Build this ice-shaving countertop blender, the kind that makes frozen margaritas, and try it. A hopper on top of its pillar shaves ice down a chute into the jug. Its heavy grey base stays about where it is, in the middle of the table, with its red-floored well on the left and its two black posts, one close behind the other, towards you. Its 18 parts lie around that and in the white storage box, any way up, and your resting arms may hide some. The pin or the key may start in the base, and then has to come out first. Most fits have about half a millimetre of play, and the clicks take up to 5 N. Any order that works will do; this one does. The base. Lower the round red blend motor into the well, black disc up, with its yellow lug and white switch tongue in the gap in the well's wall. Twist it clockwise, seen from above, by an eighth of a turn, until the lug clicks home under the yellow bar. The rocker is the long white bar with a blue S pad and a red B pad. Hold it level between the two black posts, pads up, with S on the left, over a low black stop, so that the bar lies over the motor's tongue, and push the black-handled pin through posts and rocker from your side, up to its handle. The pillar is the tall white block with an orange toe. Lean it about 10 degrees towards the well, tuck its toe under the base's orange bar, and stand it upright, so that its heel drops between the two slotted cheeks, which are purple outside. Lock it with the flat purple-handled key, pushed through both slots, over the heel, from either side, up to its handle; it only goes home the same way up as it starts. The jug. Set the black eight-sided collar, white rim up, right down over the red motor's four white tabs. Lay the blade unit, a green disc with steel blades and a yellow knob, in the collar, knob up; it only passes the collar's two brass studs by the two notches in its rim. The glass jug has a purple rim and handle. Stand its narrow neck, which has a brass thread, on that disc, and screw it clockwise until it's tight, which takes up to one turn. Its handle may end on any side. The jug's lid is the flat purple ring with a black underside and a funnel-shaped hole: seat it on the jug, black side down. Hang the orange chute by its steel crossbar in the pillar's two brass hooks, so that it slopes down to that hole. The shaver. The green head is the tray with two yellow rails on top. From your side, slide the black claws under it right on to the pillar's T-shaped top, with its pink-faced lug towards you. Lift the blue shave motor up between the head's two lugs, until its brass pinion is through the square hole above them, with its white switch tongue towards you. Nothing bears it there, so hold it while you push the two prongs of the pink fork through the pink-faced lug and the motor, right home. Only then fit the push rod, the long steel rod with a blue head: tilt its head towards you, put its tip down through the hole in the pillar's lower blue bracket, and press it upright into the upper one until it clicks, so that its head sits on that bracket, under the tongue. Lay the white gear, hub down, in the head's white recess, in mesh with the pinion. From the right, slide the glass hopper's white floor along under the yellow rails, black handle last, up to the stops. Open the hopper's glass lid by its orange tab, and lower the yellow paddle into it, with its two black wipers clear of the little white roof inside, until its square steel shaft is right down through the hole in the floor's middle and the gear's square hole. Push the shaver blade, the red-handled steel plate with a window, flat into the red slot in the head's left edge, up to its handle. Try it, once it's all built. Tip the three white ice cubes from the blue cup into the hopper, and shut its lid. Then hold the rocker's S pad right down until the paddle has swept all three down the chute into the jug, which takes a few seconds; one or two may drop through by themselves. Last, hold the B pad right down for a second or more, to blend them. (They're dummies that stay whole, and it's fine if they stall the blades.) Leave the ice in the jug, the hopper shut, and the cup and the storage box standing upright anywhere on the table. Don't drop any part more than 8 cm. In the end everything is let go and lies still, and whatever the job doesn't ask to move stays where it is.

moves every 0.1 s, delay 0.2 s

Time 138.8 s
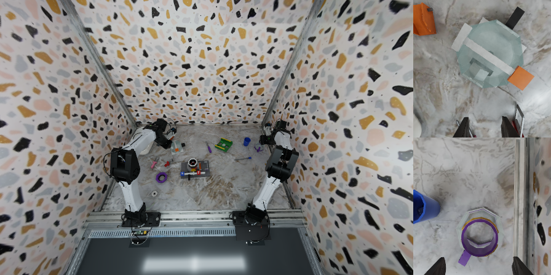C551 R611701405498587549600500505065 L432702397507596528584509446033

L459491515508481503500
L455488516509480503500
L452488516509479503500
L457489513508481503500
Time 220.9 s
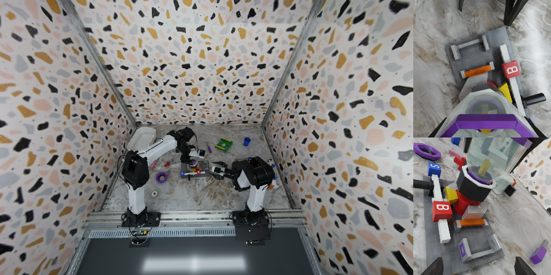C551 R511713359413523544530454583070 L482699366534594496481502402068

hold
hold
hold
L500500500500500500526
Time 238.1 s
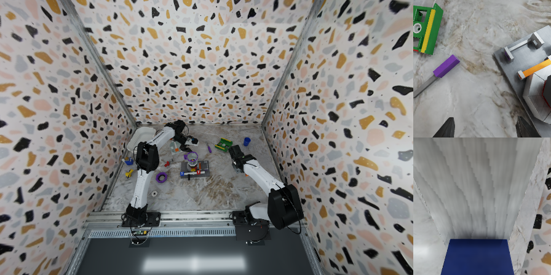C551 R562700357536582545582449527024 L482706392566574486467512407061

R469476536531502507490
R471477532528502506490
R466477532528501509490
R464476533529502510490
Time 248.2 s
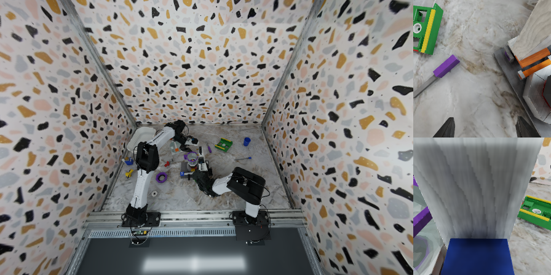C551 R499703364496526597599487507024 L482706392566574486467512407061

hold
R500502500
R500504500
R499507500
R499509500
R499509500
R500508501
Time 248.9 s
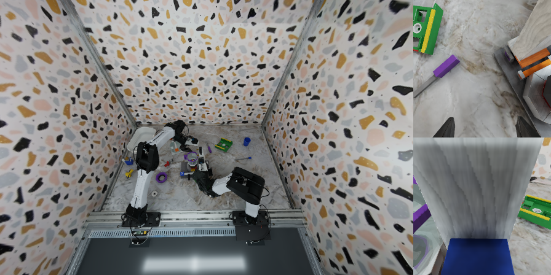C551 R499704364496526597599487507024 L482706392566574486467512407061

R500505501
R500504501
R500503500
R500502500
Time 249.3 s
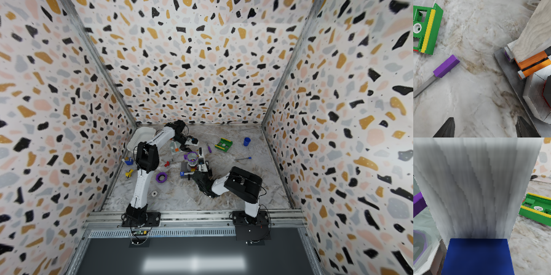C551 R499706364496526597599487507024 L482706392566574486467512407061

R500503500
R500503500
R500503500
R500503500
R500503500
R500503500
hold
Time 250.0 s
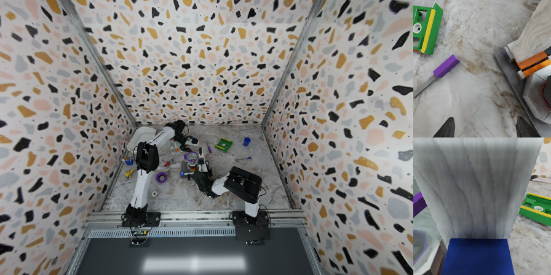C551 R499706364496525597599487507024 L482706392566574486467512407061

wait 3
R501505499498500498490
R501510498497499497490
R502513497496499496490
R502515497496498495490
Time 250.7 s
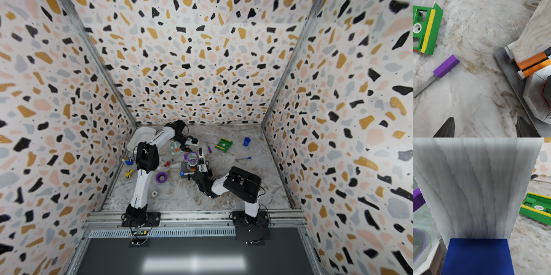C551 R499707364496526597599487507024 L482706392566574486467512407061

R502517496495498494490
R502519495495498493490
R502517495495497493490
R502517496495497493490
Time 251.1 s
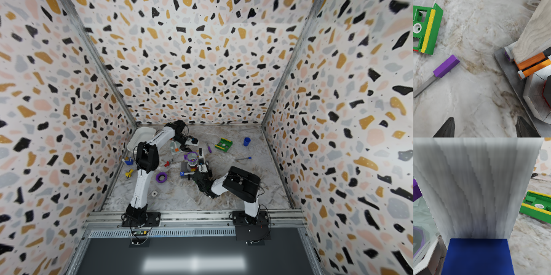C551 R499708364497526596599487507024 L482706392566574486467512407061

R502518496495497493490
R502519496495497493490
R502520496495497493490
R502520496495497493490
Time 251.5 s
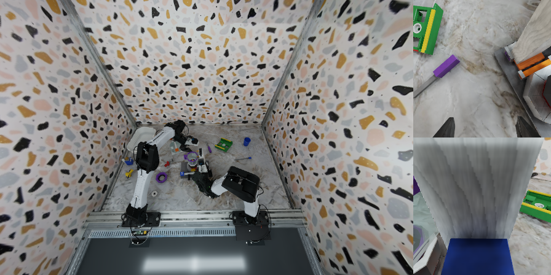C551 R499708364497526597599487507024 L482706392566574486467512407061

R502520496494497493490
R502520496494497493490
R502520496494497493490
R502520496494497493490
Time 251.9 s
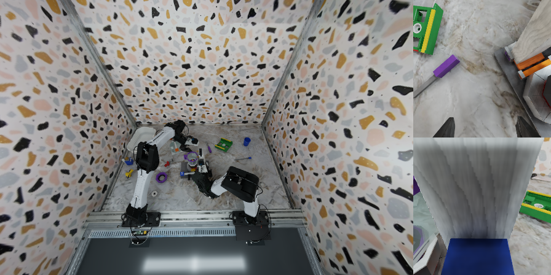C551 R499708364497525597599487506024 L482706392566574486467512407061

R502520496494497493490
R502520496493497493490
R502520496493497493490
R502519496494497493490
R502519496494497493490
R496520494493495495490
R491521493493493496490
R488521492492492497490
R488521492492492497490
R486521492492492497490
R484521492492492498490
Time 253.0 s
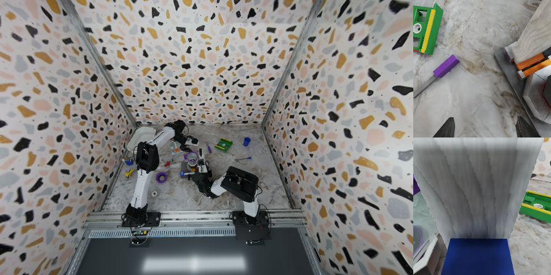C551 R499708364498524597599487505024 L482706392566574486467512407061

R487522492491492501490
R490523492490491504490
R492524492490491506490
R494525492490491509490
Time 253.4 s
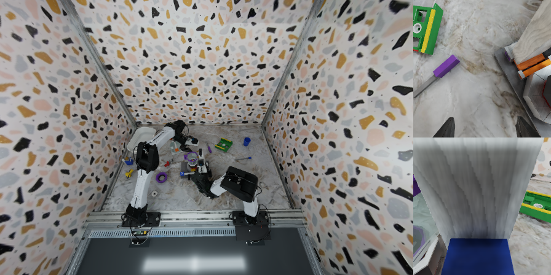C551 R499708364498524597599487505024 L482706392566574486467512407061

R493525492490491508490
R492525493489491506490
R491526493489491504490
R491526493489491503490
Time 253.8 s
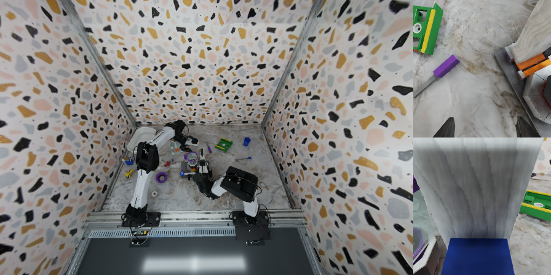C551 R499708364497523597600491505024 L482706392566574486467512407061

R490526492489490503490
R490526492489490503490
R490526492488490503490
R490526493488491502490
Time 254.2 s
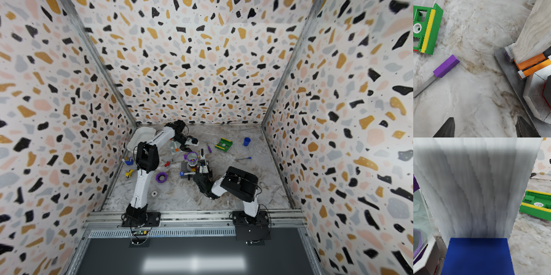C551 R499708364497523597600493505024 L482706392566574486467512407061

R490526493488491502490
R490527493489490502490
R490527493489490502490
R493514497493494497490
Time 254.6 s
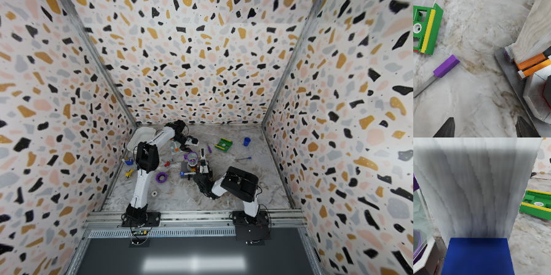C551 R500708364497523597600493505024 L482706392566574486467512407061

R495501501497499492490
R495502501497498493490
R495502501497498493490
R495502501497498495490
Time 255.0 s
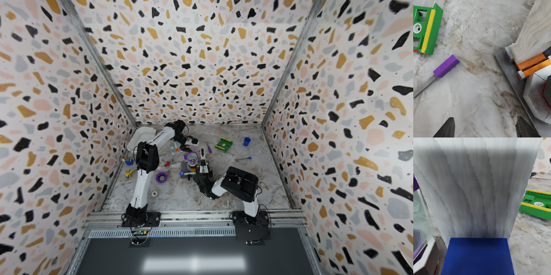C551 R499708364497523597600492505024 L482706392566574486467512407061

R495502501497498496490
R495502501498498497490
R496502500498498497490
R496502500498498497490
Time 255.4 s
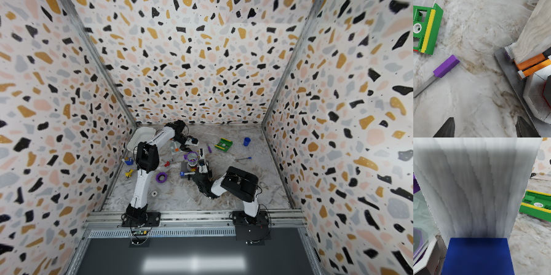C551 R499708364498524597599490505024 L482706392566574486467512407061

R496502500498498497490
R496502501498498497490
R496502500498498497490
R496502500498498497490
R496502500498498497490
R496502500498498497490
R496502500498498497490
R496502500498498498490
R497501500
R497501500
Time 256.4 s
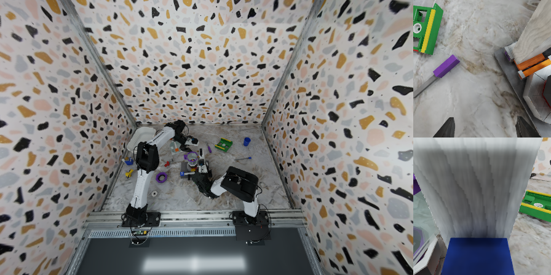C551 R499708364498524597599488505024 L482706392566574486467512407061

R497501500
R498501500
R498501500
R498501500
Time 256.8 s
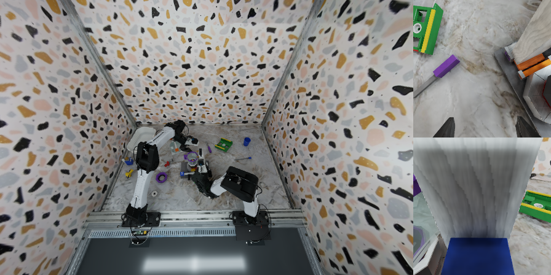C551 R499708364498525597599487505024 L482706392566574486467512407061

R498501500
R498501500
R498501500
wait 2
R496498500499498502490
R494496500500498503490
R492494500500497504490
R490492500501497506490
R488490500501496507490
R486488500502496509490
R484486500502496510490
R481484500503495511490
R479482500503495512490
R479481500503495513490
R478482500503494513490
R477482500503494513490
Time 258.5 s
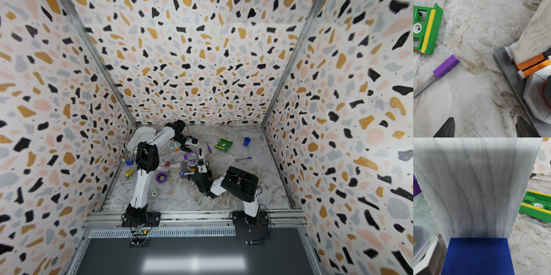C551 R498708364498525597599487505024 L482706392566574486467512407061

R476481500503494513490
R476481500503494513490
R475482500503494514490
R474482500503494514490
R474482500503494514490
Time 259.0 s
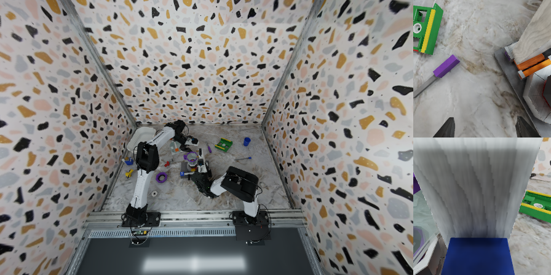C551 R498708364498525597599486505024 L482706392566574486467512407061

R474481500503494514490
R475481500503494515490
R475482500503494515490
R475482500503494515490
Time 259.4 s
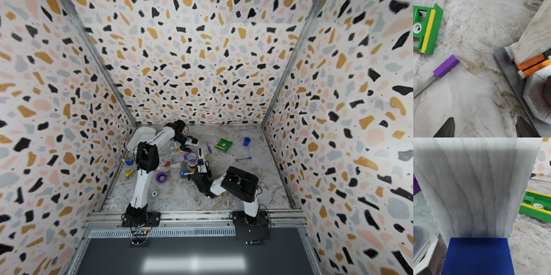C551 R498708364499525597599486505024 L482706392566574486467512407061

R475481500503494515490
R475481500503494515490
R475482500503494515490
R475481499503494515490
R475482500503494515490
R485487500502495510490
R493491500502497506490
R499495500501498503490
R502496499501498502490
R503497499501498501490
R503498498501497500490
R502498497501497500490
R500498497500496500490
R497497497500496501490
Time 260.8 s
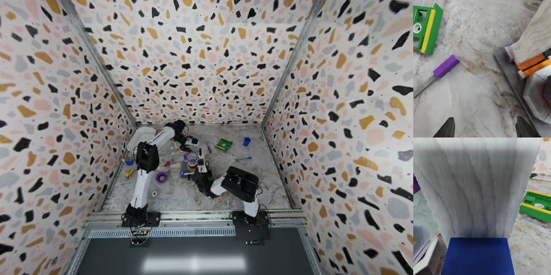C551 R498708364497525597599487506024 L482706392566574486467512407061

R494496497500496502490
R494496497501496502490
R492496497501496503490
R490496497500496503490
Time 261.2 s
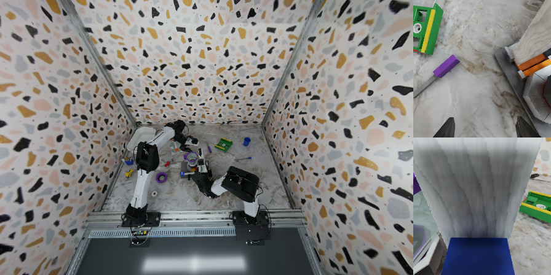C551 R498708364496526597599487508024 L482706392566574486467512407061

R488495497500497504490
R487495498501497504490
R486494498501498505490
R486494499501498505490
R486494499501499505490
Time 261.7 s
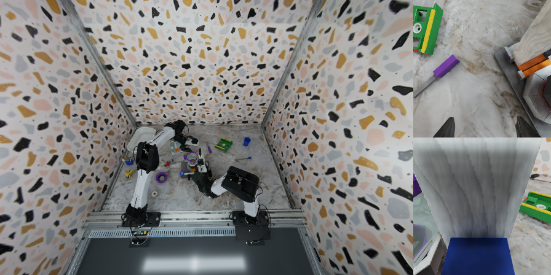C551 R498708364496526597599486508024 L482706392566574486467512407061

R487493499502500505490
R488494499502499506490
R490494499502499506490
R492494499502499505490
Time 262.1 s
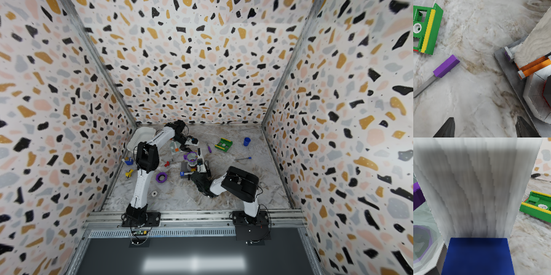C551 R497708364496527596599486508024 L482706392566574486467512407061

R492493499502499505490
R492494499502499505490
R492494499502499505490
R492494499502499505490
R492494499502499505490
R492494499502499505490
R492494500502499504490
R493494500502499504490
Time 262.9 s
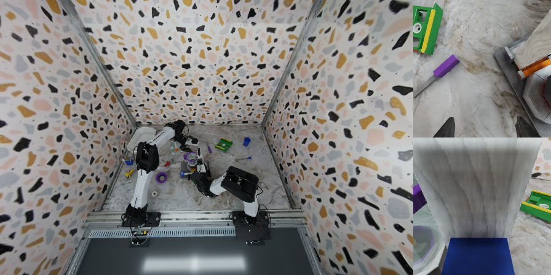C551 R496708364496527596599487508024 L482706392566574486467512407061

R493494500502499504490
R493494500502499504490
R493494500502499504490
R493494500502499504490
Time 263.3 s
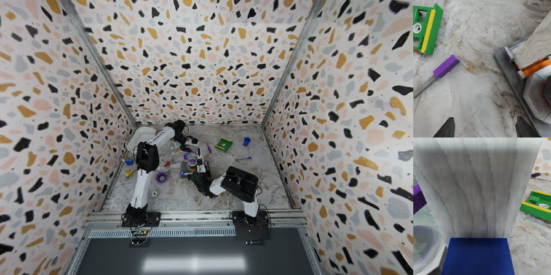C551 R496708364496526596599487507024 L482706392566574486467512407061

R493494500502499504490
R493493500502499504490
R493494500502499504490
R493494500501499504490
R493494500501499504490
R493494500501498504490
R493494500501498504490
R493494500502498504490
R493494500501498504490
R493494500501498504490
R494498499500498504490
R495502498499497503490
R495505498498496503490
R496508497497496503490
R496510497497495503490
R497510497496495504490
R498511497496495505490
R499511497496495507490
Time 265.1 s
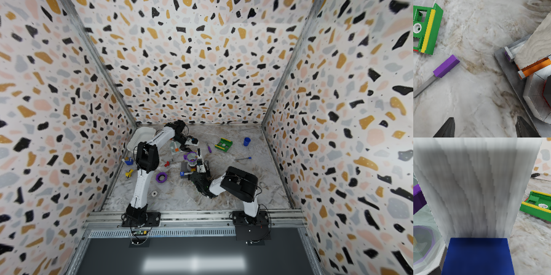C551 R496708364497526597599487507024 L482706392566574486467512407061

R500511497496495508490
R500512497496495508490
R500512497495494508490
R499511497495494506490
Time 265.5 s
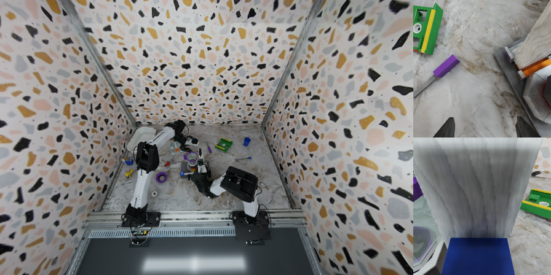C551 R497708364496525597599492506024 L482706392566574486467512407061

R498511497495494504490
R497511497495494502490
R497511497495494501490
R497511497495494501490
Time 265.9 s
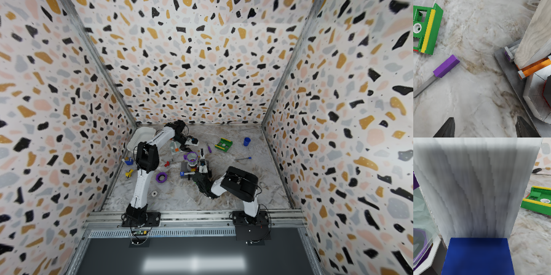C551 R498709364495525597600497506024 L482706392566574486467512407061

R496511497495494501490
R496511497495494501490
R496511497495494501490
R496511497495494501490
R497511497495494501490
R501509498496497500490
R504507499497499500490
R507506500498500499490
R510505501499502499490
R510505501
R510505501
R509505501
R507503501499501500490
R502502500499499500490
R500501499499498501490
R500501500
R500501500499498501522
R501501500499498501522
R501501500499498501519
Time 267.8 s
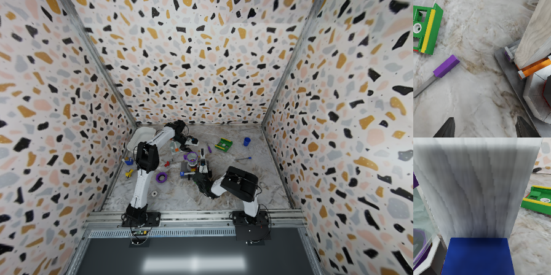C551 R498709364495525597600498506025 L482706392566574486467512407061

R505500501
R507499501
R508499501501503499500
R509499502501503498500
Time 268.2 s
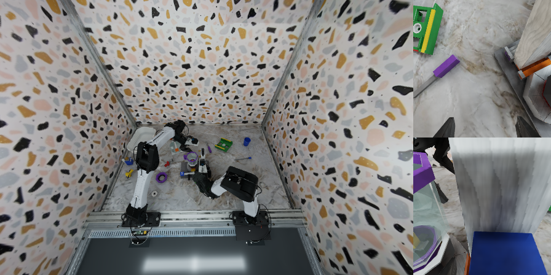C551 R496709364490527596599500510045 L482706392566574486467512407061

R509499502501503498500
R509499502501503498500
R508499501501503498500
R508499501501503498500
R509499502501503498500
R509499502501503498500
R509499502501503498500
R508499502501503498500
R508499501501503498500
R508499501501502498500
R508499501501502498500
R508499501501503498500
R507499500501502498500
R507499501501502498500
R508499501501503498500
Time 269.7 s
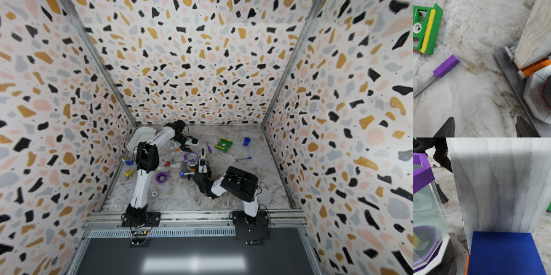C551 R496709364490526596599501510045 L482706392566574486467512407061

R508499501501502498500
R507499501501502498500
R508499501501502498500
R507499500501502498500
R507499500500502498500
R507500501500502497500
R508500501500502497500
R507499501500502497500
R507500500500502497500
R508497492500502497500 L500491507
R509495483501502498500 L500483513
R511491474501503498500 L487479516500498501505
R512489468501504498500 L473483510497497503505
R511488469501504497500 L457494499494495506509
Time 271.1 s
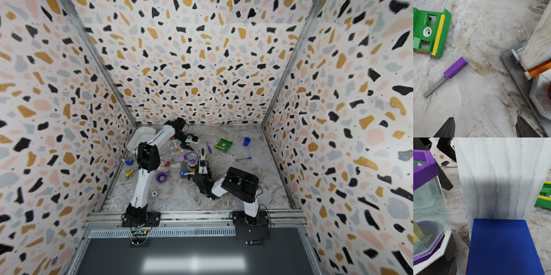C551 R496709361489527596599501511045 L484701396567573489467516407061

R514490470501504496500 L450500495495493507507
R517494473501505494500 L449504489495494507500
R514498480500502490500 L452493487500494506507
R508500487499499487500 L454481489505495505507
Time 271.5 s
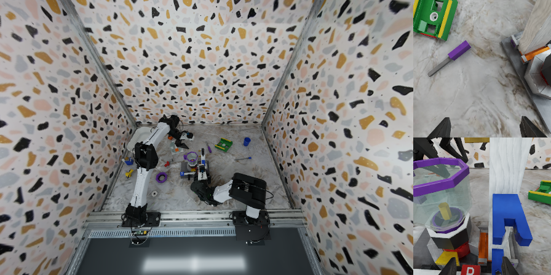C551 R494705350486526595599503514045 L472701397565575488473509404069

R504502492499496484500 L455481488505495505500
R498501493499493484500 L456485487505495505507
R492499493499490484500 L457492483504495506507
R488497494499488484500 L457496479503495506500
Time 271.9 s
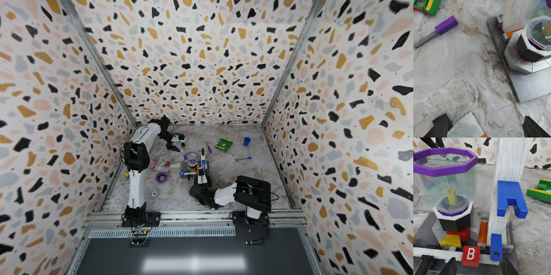C551 R494706345484530594598495518045 L457699393562578491480505402076

R484493495499487485495 L460496478504496506507
R482490496499486486495 L461496477504496506507
R481488496500485487500 L462497475504496506500
R487490497500489490500 L474496484504498504500
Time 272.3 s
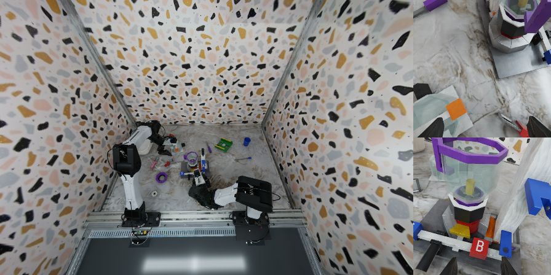C551 R491706344478535591594484529042 L444700385559580493486502401084

R487487498501488491500 L476498482504498504507
R485483499502487491500 L475501478503497505507
R481478500502485491500 L470504468501496505500
R479470503504484493495 L469503467502495506500
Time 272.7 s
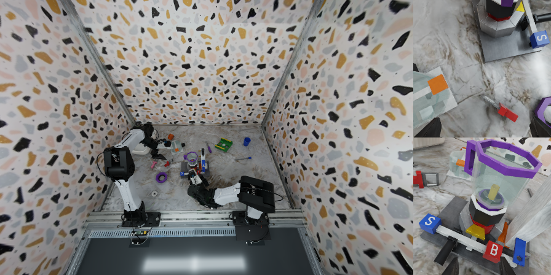C551 R486705342469538587588477542040 L436700378557582496490502400090

R480464506505484494495 L471504466503496506500
R482461508506484495500 L474506464502497506500
R487470506505488496500 L482503477502498505500
R491467508506490498500 L484505477502498505500
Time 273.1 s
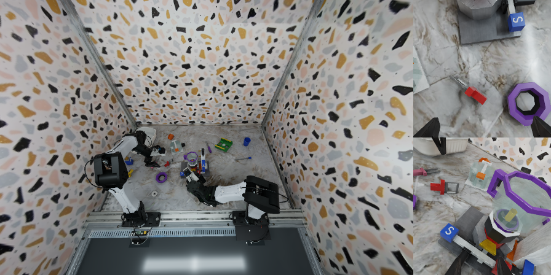C551 R479697343457538582579473555036 L427703366555584497497499400091

R493464511506491499500 L484508472501498504500
R494454515508492502500 L481511462500497505500
R497446519509494505500 L486514468501497505500
R501447520509496506500 L494517476502498504500
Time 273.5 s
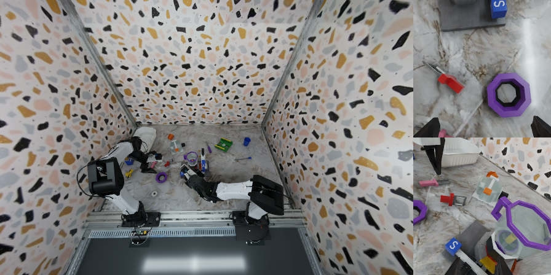C551 R476689345449536578573471562036 L423706357553585498501497400091

R505448522508497507500 L499521482501499504500
R504461515507498505500 L498514490502499503500
R508463517506500505500 L500512498502499503500
R513463520506502506500 L503511502503500503500
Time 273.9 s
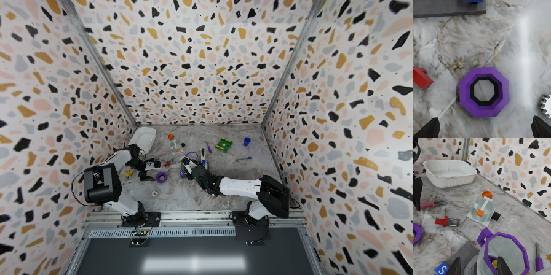C551 R476676352444528578573472562036 L421712348551586498503496400091

R519457527506504507500 L505514501502499503500
R525456530506505507500 L505511499
R528459529506506506500 L502506500
R530465528505506505500 L499502501
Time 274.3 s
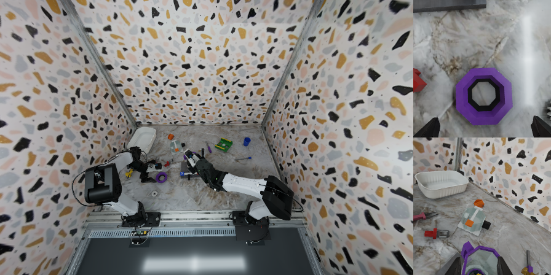C551 R480669358445522581577475559036 L422716348550586500504498400091

R521475518503504502500
R523478517503504501500 L499501498
R527478519502505501500 L499501497
R535477524502506501500 L499501497
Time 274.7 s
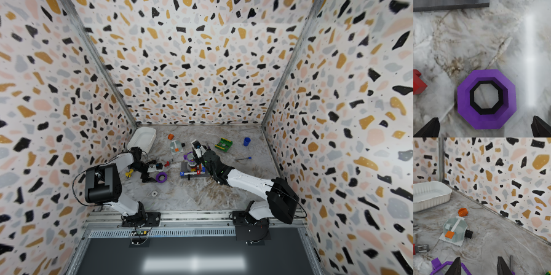C551 R488662367450518585582478553036 L423717348550587501504499400091

R527478518502505501500 L500501497
R527484515501505500500 L500500497
R530490515500505498500
R538493519498507497500
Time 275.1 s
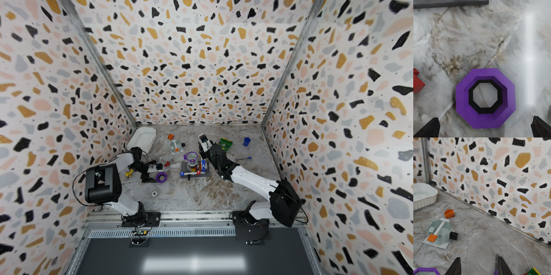C551 R497659374455517588585479548036 L422717348549587501505498400091

R538504517495507494500
R531515511493504491500
R525523507491503490500
R522531503489502488500
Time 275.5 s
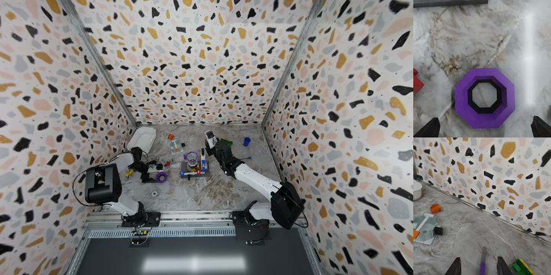C551 R507661379462523590588479542036 L422717348549587501505498400091

R520538501488501487500
R517542500488501486500
R518548500487501485500
R519553499486500483500
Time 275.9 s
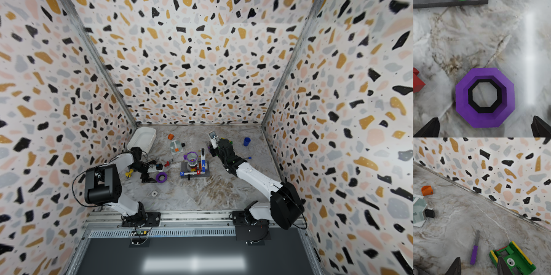C551 R513668381467535588587476543036 L422717348548587501505499400091

R521552499486500483500
R522552500487500483500
R523551500487500483500
R523550500488499483500
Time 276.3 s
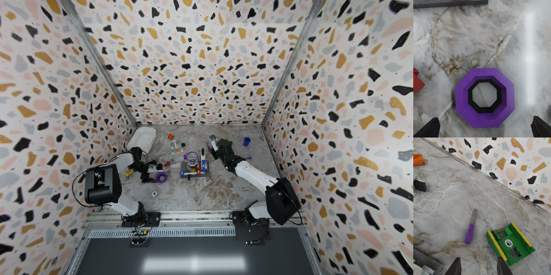C551 R518681381473550583584470545036 L422717348548587501505499400091

R524549501488499483500
R525549501489498483500
R525549502489498483500
R519551503492501489500
